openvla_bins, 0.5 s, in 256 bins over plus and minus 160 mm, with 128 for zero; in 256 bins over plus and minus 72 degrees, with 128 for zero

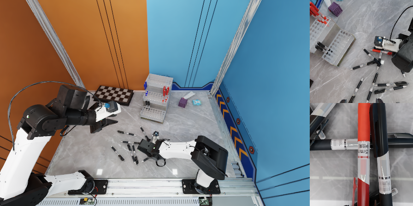R 7 306 851, 0 27 96, 100 0 0, 23. L -170 66 564, 63 14 77, 26 89 -37, 28. Camera 878, 0 -65 -76

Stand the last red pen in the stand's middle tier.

128 128 128 128 128 128 65 128 128 128 128 128 128 75
